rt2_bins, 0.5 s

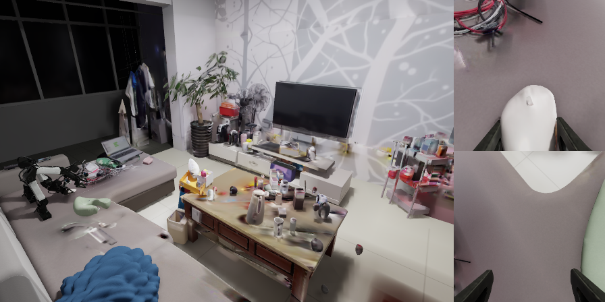R 375 -221 157, 58 -20 -79, -57 -79 -22, 81. L 294 3 29, 81 2 -58, 1 -100 -2, 53. Camera -313 -2601 1367, 71 59 -39, 64 -77 0

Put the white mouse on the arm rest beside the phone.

0 128 128 128 128 128 128 33 139 132 176 109 111 129 223
